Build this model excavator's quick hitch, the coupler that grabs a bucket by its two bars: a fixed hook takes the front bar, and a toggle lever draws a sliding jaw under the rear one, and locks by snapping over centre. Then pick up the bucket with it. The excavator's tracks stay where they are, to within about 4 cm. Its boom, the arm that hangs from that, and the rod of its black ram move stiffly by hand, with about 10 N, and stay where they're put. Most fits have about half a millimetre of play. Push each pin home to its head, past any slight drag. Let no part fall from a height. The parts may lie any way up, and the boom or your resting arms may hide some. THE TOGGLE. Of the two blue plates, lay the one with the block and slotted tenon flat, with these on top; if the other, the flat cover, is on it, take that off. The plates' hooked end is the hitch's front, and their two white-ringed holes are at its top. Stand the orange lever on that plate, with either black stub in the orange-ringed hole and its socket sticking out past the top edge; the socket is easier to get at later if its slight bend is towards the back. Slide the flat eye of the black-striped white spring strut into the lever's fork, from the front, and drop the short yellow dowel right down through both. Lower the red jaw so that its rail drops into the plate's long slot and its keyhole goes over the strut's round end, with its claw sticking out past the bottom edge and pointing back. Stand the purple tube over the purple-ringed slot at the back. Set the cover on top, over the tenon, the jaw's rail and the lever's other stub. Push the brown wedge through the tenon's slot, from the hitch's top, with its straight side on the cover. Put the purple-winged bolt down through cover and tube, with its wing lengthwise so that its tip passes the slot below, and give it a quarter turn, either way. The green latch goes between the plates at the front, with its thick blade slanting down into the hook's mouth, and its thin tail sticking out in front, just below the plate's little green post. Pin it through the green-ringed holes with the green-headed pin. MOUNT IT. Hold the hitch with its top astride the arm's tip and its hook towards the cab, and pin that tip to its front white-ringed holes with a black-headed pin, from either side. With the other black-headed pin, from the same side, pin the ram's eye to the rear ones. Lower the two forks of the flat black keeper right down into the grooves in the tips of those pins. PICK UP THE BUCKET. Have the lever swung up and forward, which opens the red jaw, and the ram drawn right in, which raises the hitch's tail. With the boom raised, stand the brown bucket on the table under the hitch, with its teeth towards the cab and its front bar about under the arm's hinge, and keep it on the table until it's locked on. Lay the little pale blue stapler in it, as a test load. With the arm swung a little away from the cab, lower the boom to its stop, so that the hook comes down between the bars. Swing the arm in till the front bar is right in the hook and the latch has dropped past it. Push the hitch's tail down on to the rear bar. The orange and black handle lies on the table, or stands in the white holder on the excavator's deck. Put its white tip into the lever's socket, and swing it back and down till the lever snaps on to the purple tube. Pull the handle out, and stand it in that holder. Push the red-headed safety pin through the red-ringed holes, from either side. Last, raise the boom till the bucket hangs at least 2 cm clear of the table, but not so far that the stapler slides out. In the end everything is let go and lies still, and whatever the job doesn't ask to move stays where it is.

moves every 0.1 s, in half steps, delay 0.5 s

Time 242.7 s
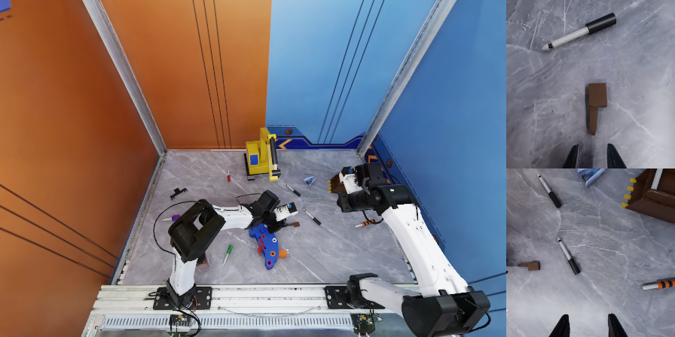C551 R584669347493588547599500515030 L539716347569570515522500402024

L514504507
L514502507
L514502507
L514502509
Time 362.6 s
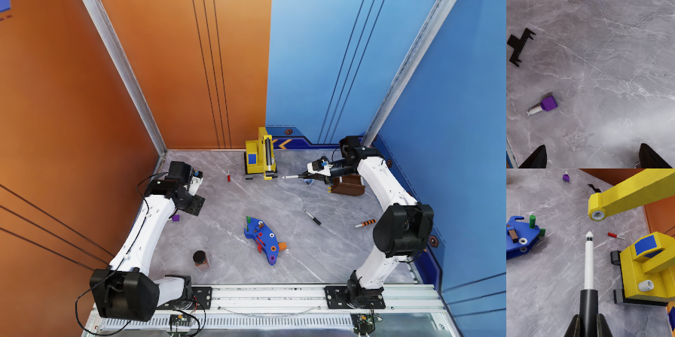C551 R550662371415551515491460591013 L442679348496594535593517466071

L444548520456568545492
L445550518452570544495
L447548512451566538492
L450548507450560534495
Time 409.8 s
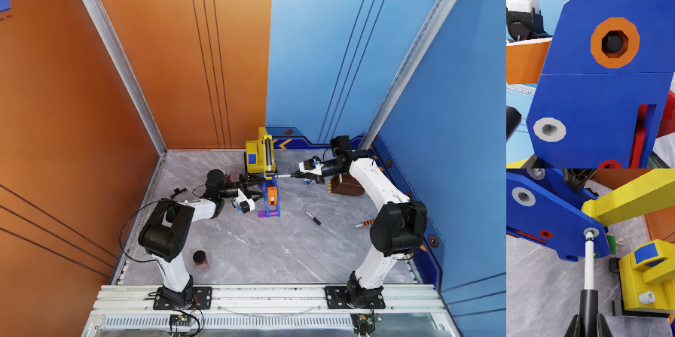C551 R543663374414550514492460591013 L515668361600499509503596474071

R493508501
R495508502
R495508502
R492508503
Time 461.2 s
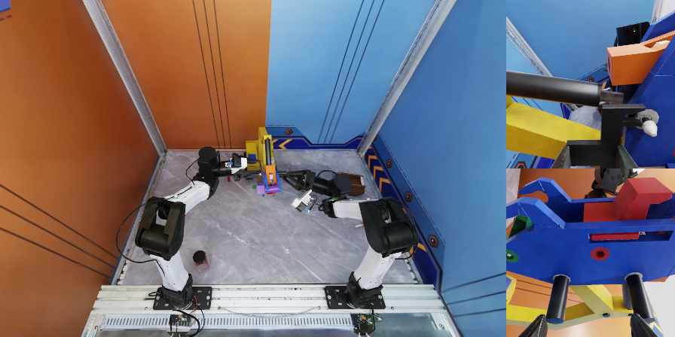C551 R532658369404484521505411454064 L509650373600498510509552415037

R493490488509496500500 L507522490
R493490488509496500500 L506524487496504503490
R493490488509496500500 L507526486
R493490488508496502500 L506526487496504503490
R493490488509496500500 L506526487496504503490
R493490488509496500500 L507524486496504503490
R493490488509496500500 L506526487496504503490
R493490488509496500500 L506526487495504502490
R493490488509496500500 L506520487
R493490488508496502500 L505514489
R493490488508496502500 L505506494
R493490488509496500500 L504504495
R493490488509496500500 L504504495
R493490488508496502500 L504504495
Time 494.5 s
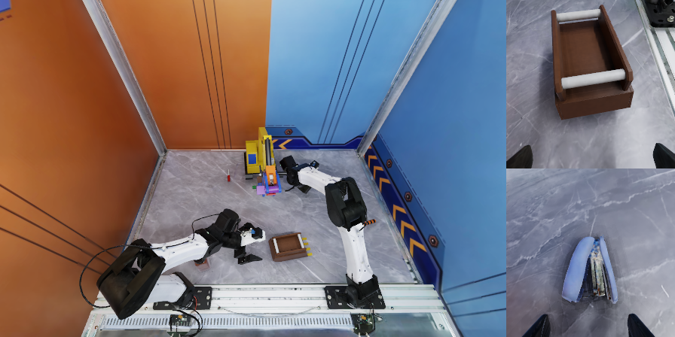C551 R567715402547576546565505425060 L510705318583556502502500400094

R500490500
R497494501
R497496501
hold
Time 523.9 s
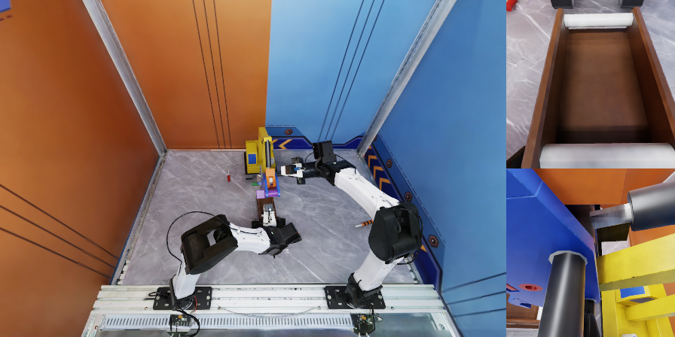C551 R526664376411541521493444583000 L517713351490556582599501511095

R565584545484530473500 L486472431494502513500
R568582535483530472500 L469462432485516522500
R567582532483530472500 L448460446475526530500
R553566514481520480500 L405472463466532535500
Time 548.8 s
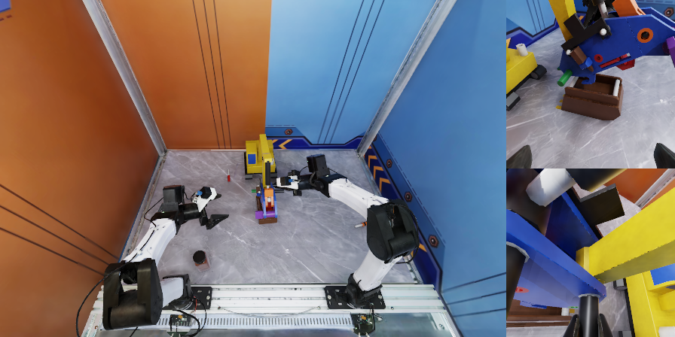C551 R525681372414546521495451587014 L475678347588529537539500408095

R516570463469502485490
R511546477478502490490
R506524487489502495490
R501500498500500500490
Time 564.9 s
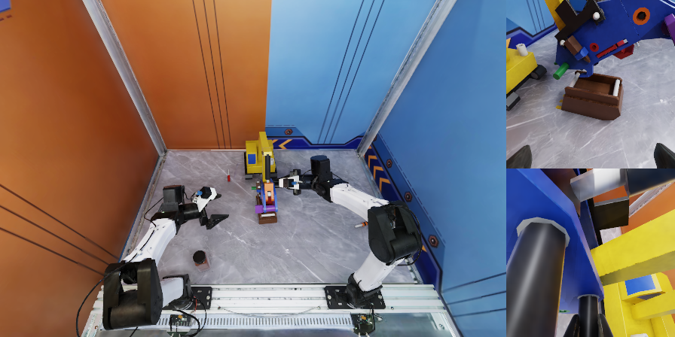C551 R524676375410534526499436577014 L475678347588529537539500408096

R526688422434506471490
R534698430433510468490
R535702428430510466490
R533704427427510467490
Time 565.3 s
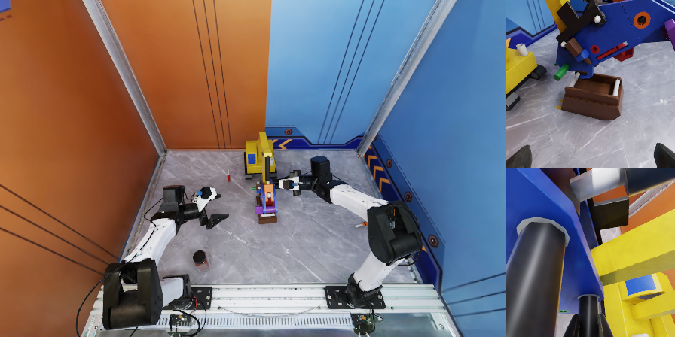C551 R525677374409533527499435576014 L475678347588529537539500408096

R534698430424510468490
R534692430424510468490
R533686431423510467490
R532682433423510467490
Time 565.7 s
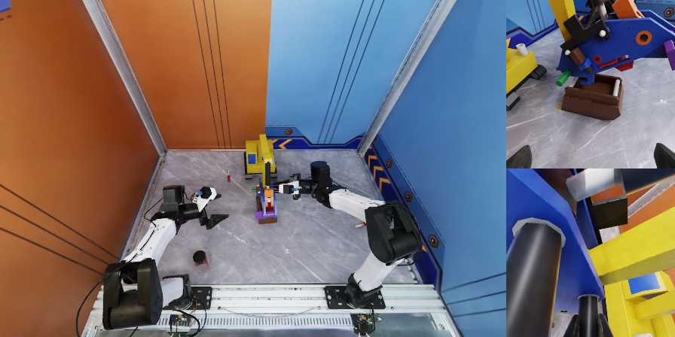C551 R525680373409531529499432573014 L475678347588529537539500408096

R528664442432508472490
R523644451439508475490
R519626460448506479490
R515608469455506483490
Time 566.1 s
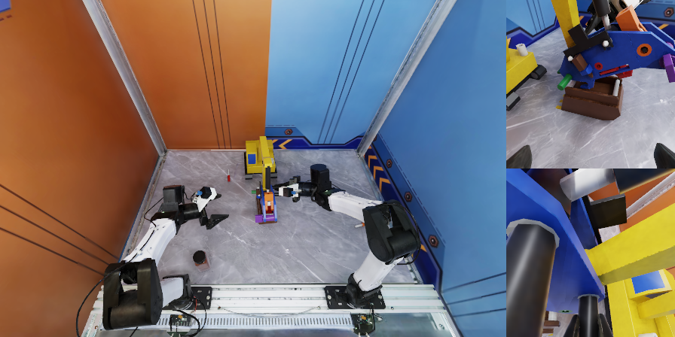C551 R525683372409531529500431572014 L475678347588529537539500408096

R511590477462504486490
R509574482469502490490
R504554487477502493490
R501534494486500498490
R501536494484500497490
R501536494484500497490
R501536494484500497490
R501536494484500497490
R501536494484500497490
R501536494484500497490
R501536494486500498490
R501534494486500498490
R501534494487500496490
R501534494487500496490
R501534494487500496490
R501534494487500496490
R501532494487500496490
R501532494487500496490
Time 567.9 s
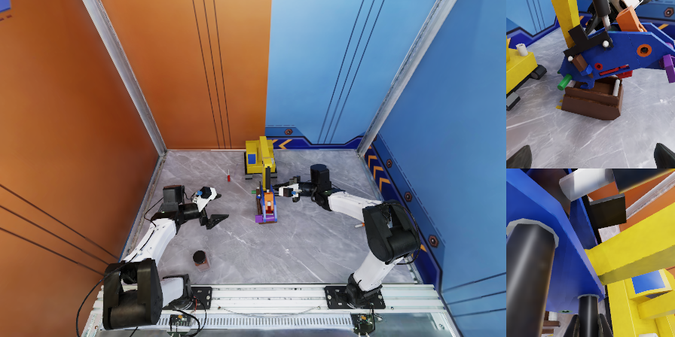C551 R525683373409530529500431572014 L475678347588529537539500408096

R501534494487500496490
R501534494487500496490
R501532494487500496490
R505516503495504497490
R512498512503506499490
R518498518504508497490
R522496524504512497490
R523498522504512497490
R523498522504512497490
R525528512491512491490
R530558503479514488490
R534586494467516482490
R539614483456516477490
R545648466445518471490
R552678452434520466490
R552682452434520466490
R552678452439520466490
R552662456445518467490
R553668454445520467490
R554666457445520467490
R554666457443520466490
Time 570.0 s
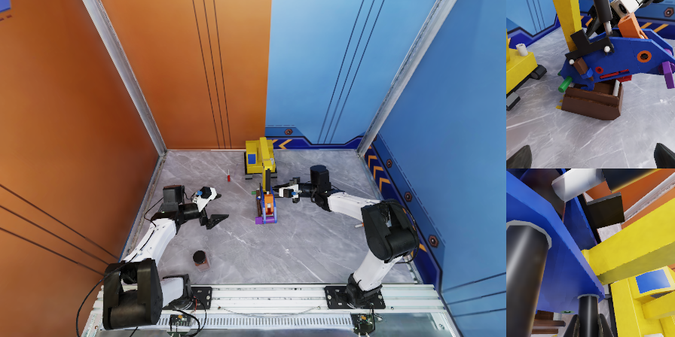C551 R525685372409531528500432573014 L475678347588529537539500408096

R554666457440520464490
R554666457440520464490
R546646464447518468490
R539626474456516472490
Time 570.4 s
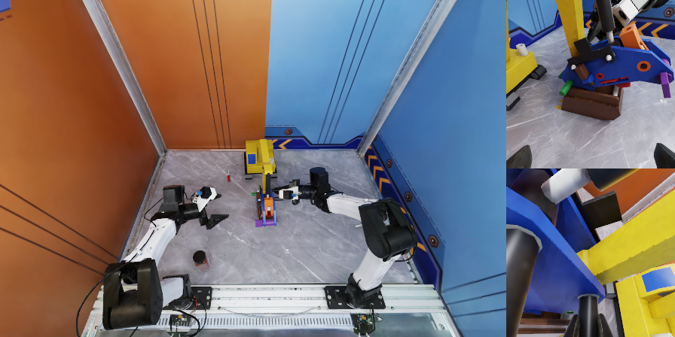C551 R525687371409530527500433574014 L475678347588529537539500408096

R532606480465514476490
R526590483471512482490
R519568489478508485490
R513548495487506489490
R508528497495504493490
R502510501502502496490
R503510499
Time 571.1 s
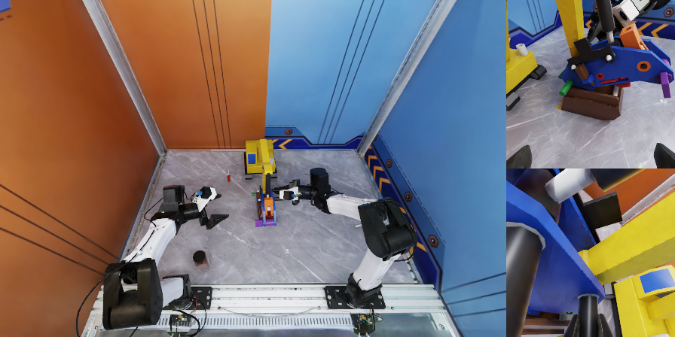C551 R525687371408529527500432573014 L475678347588529537539500408096

R503512499
R503512499
R503512499
R503512499
R503512499
R503512499
R503512499
R503512499
R503512499
R503512499
R503512499
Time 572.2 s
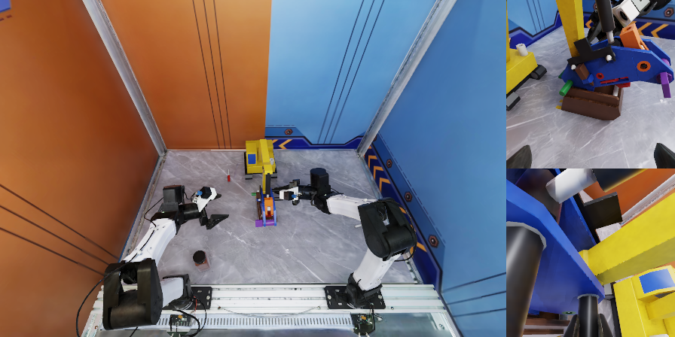C551 R525687372408529528500431573014 L475678347588529537539500408096

R503510499
R505512507491506496490
R508512515485510495490
R513518524478514491490
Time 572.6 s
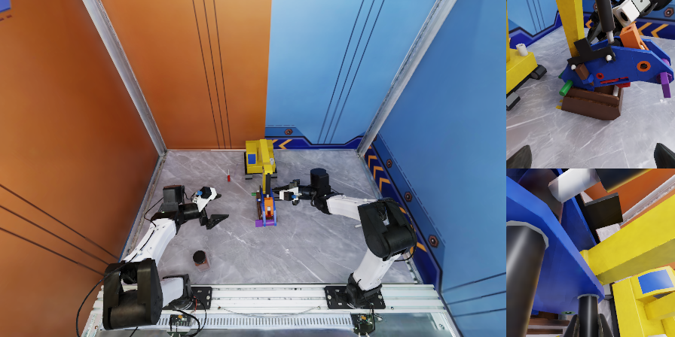C551 R525687372408528528500430572014 L475678347588529537539500408096

R516522532472518489490
R522526537468522487490
R526532543468526484490
R531538559468530483490
R536544573471534482490
R534544576479532483490
R534544576484532483490
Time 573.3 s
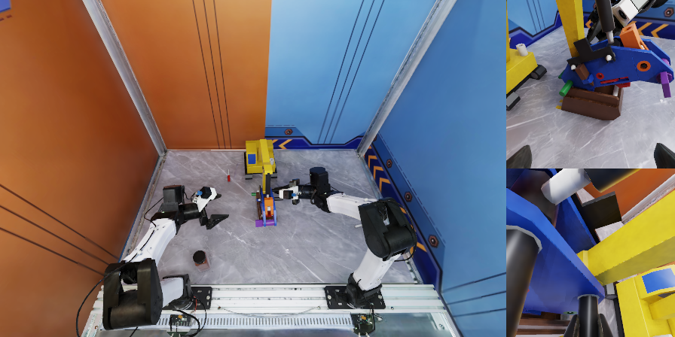C551 R525687371409531526499435576014 L475678347588529537539500408096

R535538579492532485490
R537532584496534485490
R536532586498534486490
R535532588498534486490
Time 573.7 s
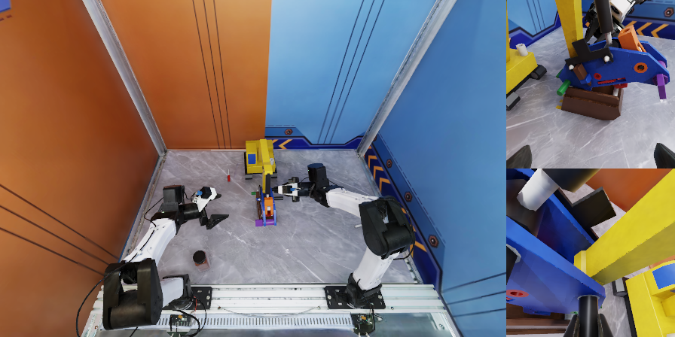C551 R524687373409536522498444583014 L475678347588529537539500408096

R535530588498534486490
R535530588499534484490
R536532582499534484490
R536532577501534485490
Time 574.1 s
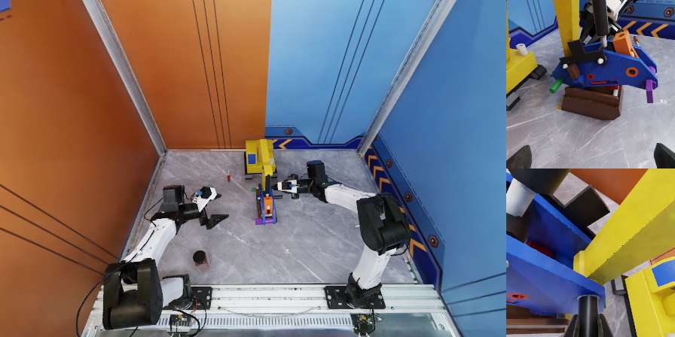C551 R524687376409537521498446584014 L475678347588529537539500408096

R537532575502534486490
R537532575502534486490
R532528567502530487490
R526524557498524490490
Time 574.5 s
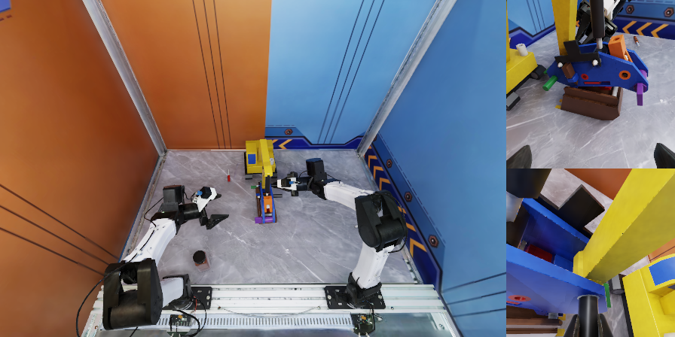C551 R524687378409537521498447585014 L475678347588529537539500408096

R521520548497520492490
R517516539495516496490
R512510530495512497490
R507506521491508500490
R506502512490504502490
R500498504489500504490
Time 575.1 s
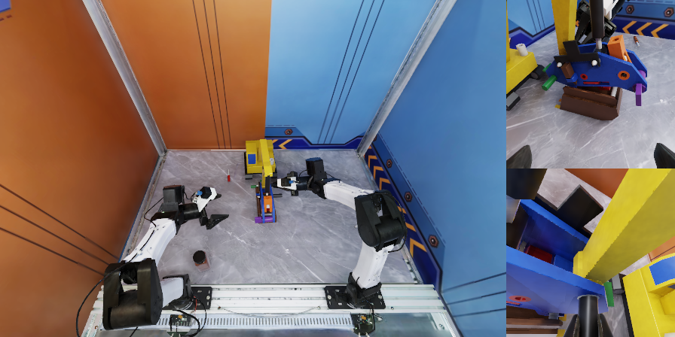C551 R524687379409537520498448585014 L475678347588529537539500408096

R502498505489502504490
R502500505489502504490
R502500505489502504490
R502500505489502504490
R502500505489502504490
R502500505489502504490
R502500505489502504490
R502500505489502504490
R502500505489502504490
R502500505489502504490
R502500505489502504490
R502500505489502504490
R502500505489502504490
R501500503495500502490
R500500500500500500490
R500500500500500500521
R500500500500500500521
R499500502500500500517
R506486514
R506486514
R505486513
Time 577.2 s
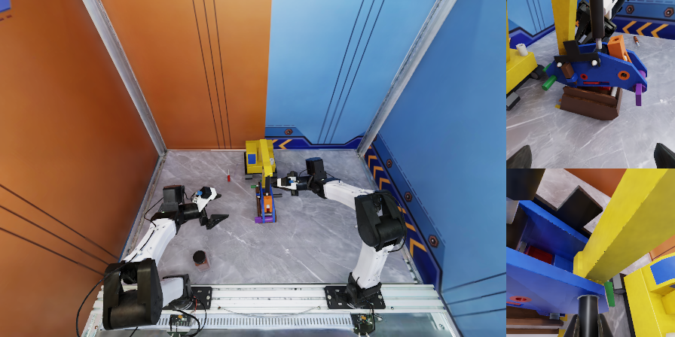C551 R524687378410538520498449586014 L475678347588529537539500408096

R513484504504498502500
R520484496501496503500
R547476500505500498500
R570468507509506495500
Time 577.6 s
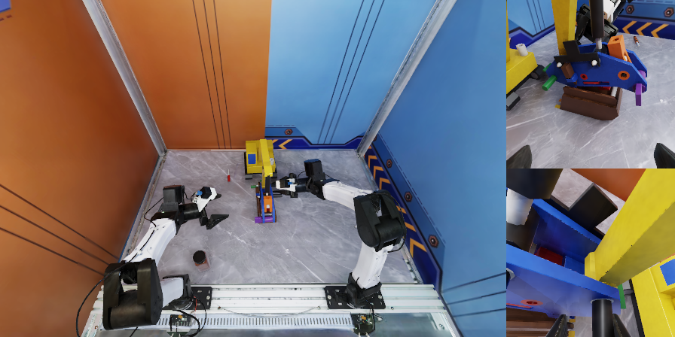C551 R523689377410539518496451587034 L475678347588529537539500408096

R590454508527524484500
R596438508548540474500
R583432489560546467500
R575430487567548466500
R539438470568538470500
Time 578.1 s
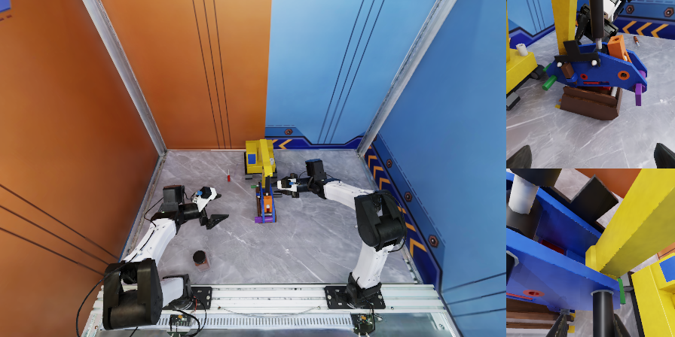C551 R526690377411541519496451587034 L475678347588529537539500408096

R506444454564528473500
R471448440558512481500
R460448436554504490500
R468452456544502497500
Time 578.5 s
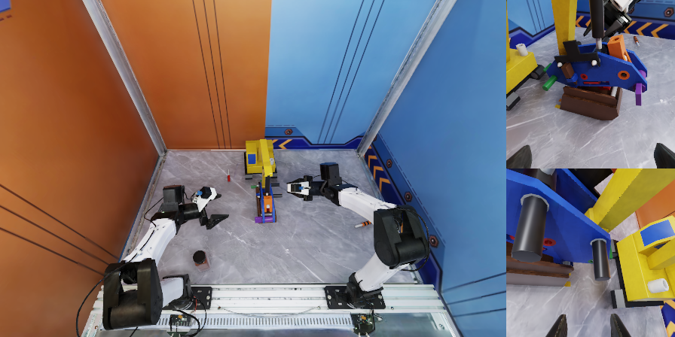C551 R540686374421547539503439579034 L475678347588529537539500408096

R480456473535502501500
R494454499527504504500
R501454512524506505500
R502456514522506506500
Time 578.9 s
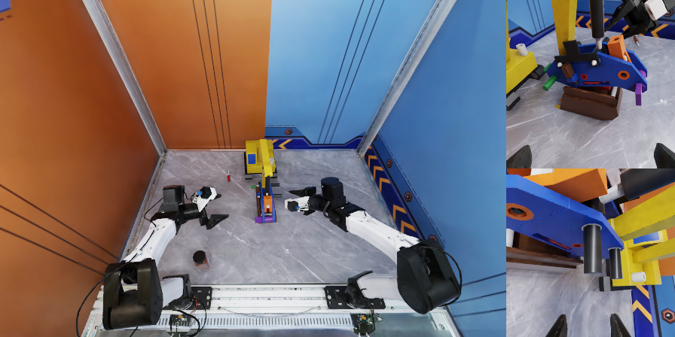C551 R538683361431547554498423564034 L475678347588529537539500408096

R500456513521504508500
R501456512521504508500
R501456512519504507500
R500460509517502506500
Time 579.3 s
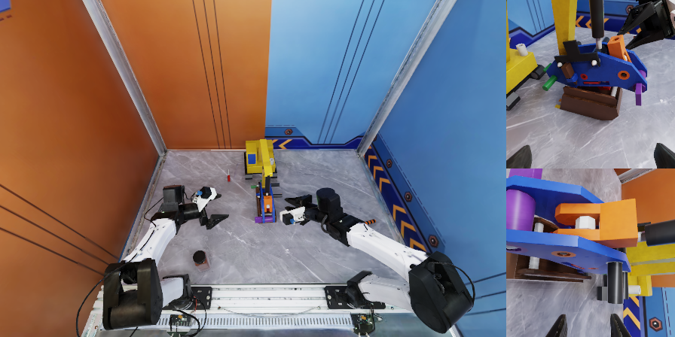C551 R534683354431545556494418557034 L475678347588529537539500408096

R498470508513502506500
R497484505507500503500
R499494502
hold
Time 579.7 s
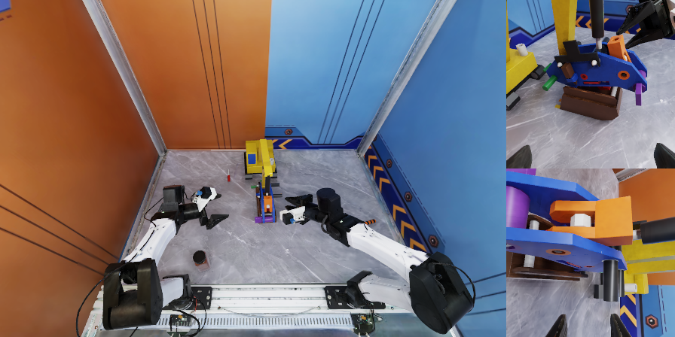C551 R535682354431543558494417555034 L475678347588529537539500408096

hold
hold
hold
hold
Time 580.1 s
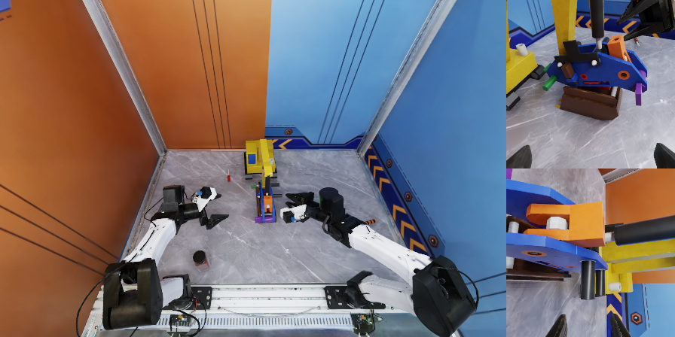C551 R535678355431537562497413549034 L475678347588529537539500408096

hold
R494500508502502501500
R488498516
R474508527
R465518536
R461512539500502500500
R465496541
R469482536505502504500
R466486535504500506500
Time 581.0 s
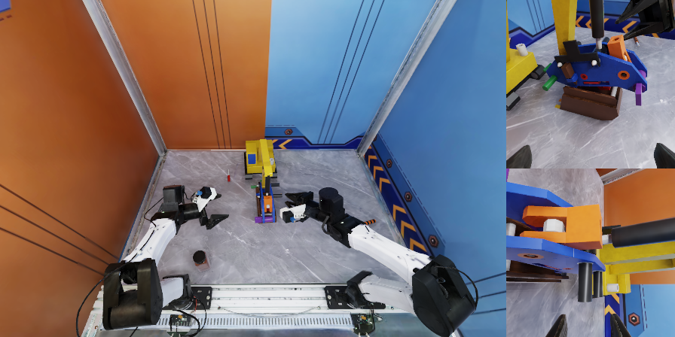C551 R534678356431537562497413549034 L475678347588529537539500408096

R467482526504500506466
R469480518505498509466
R471490506499494506486
R473504500496492505500
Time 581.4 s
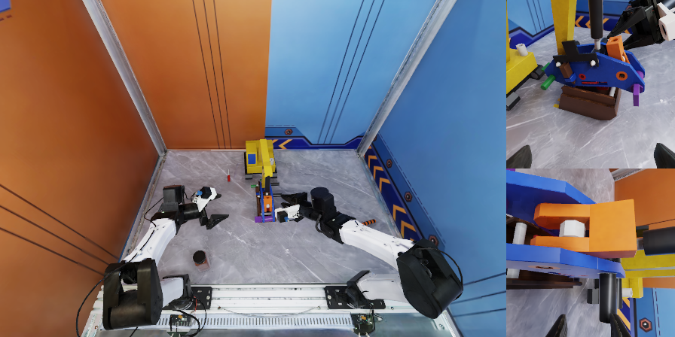C551 R531684359432541561494415552034 L475678347588529537539500408096

R473504500496492505500
R473504500496492505500
R481546484480492495500
R490586471467492486500
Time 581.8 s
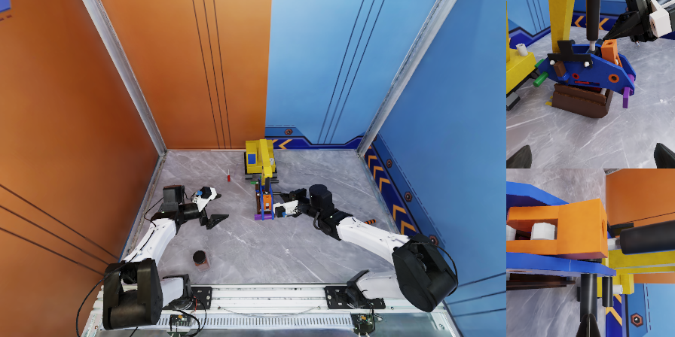C551 R530682363434538565497413548000 L475678347588529537539500408096

R501624452453494477500
R511660435439494471500
R527698411425494462500
R540730388413494454500
R539714392421494457500
R530632423448496475500
R511550468477500493500
R502528483487500498500
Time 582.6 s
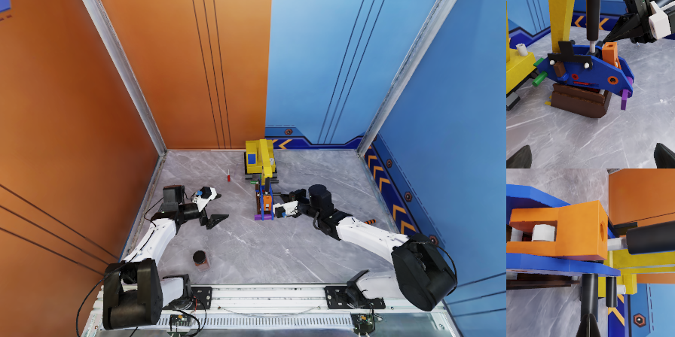C551 R530684362434541564495414550000 L475678347588529537539500408096

R501532485487500498500
R501534485489500499500
R499528488491500500500
R498520490491500500500
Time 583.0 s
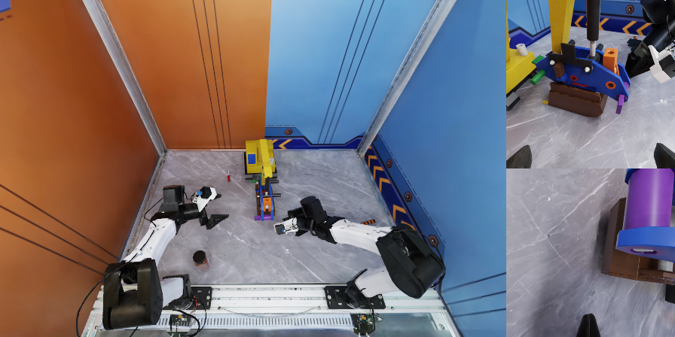C551 R535711350444570544479436574000 L475678347588529537539500408096

R497514492491500500500
R497514492491500500500
R483480516506500510500
R468444538520500518500
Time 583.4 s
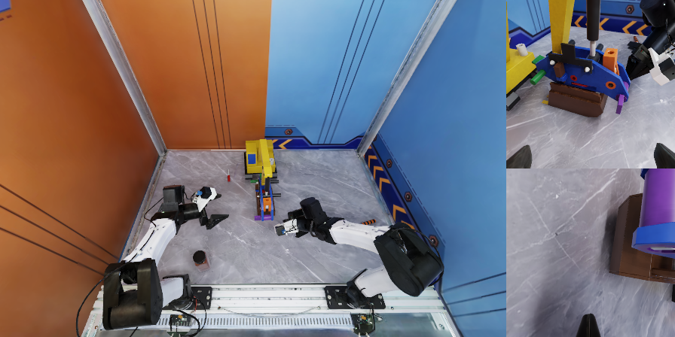C551 R536713349445571543479438575000 L475678347588529537539500408096

R458408555534498527500
R453380566543498532500
R452356568549498537500
R455338567552498539500
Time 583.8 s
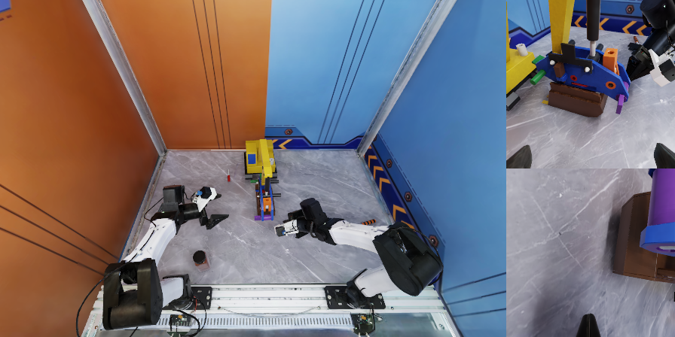C551 R536713348445571543479438575000 L475678347588529537539500408096

R466372548539498530500
R476410531525498521500
R485444517514498513500
R490462511509498509500
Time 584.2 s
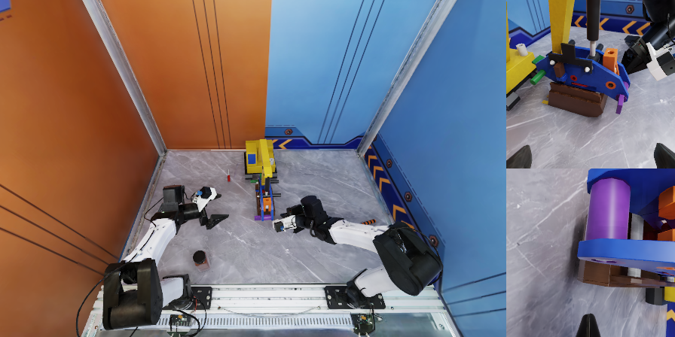C551 R532705354439560552485427566000 L475678347588529537539500408096

R491464509507498508500
R491466509507498508500
R492468507505500507500
R495474506505500504500
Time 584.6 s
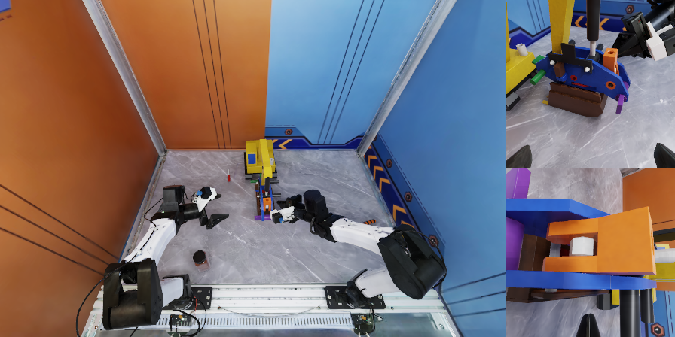C551 R527692360433543560493416553000 L475678347588529537539500408096

R498486504
hold
hold
hold
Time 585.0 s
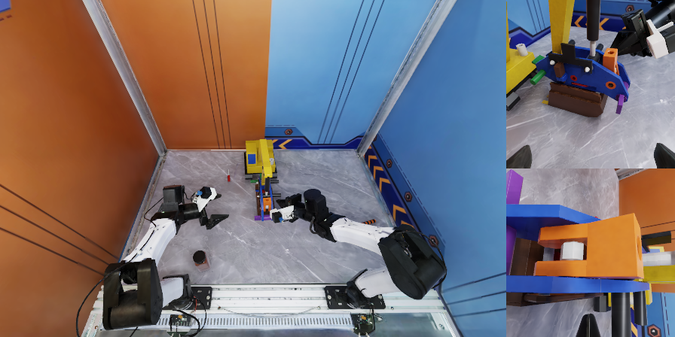C551 R527690361431541560494415552000 L475678347588529537539500408096

R509508486495498497500
R517516473489496495500
R520518459470492492500
R523530447450490489500
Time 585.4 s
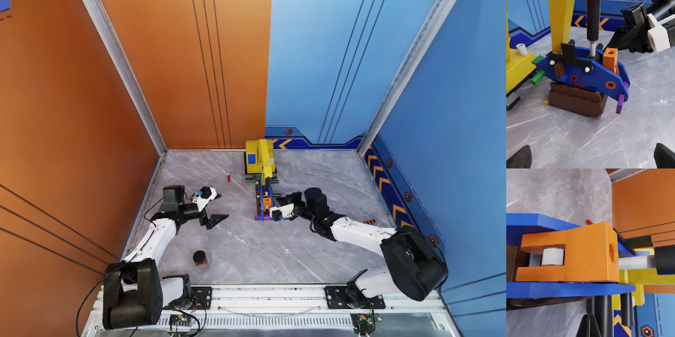C551 R526687361431538561496414550000 L475678347588529537539500408096

R510526456435486489500
R498514468425484490500
R488510474420482491500
R487524472412482489500
R489538472417482487500
R491536478424484488500
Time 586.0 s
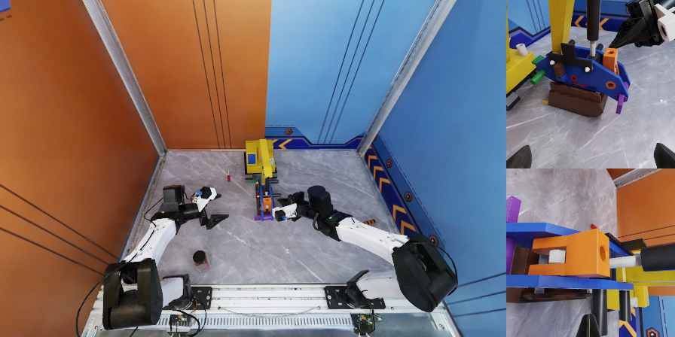C551 R527684358429542557495416555000 L475678347588529537539500408096

R495532482443488490500
R498530486457492493500
R506538478468496493500
R507540477472496493500
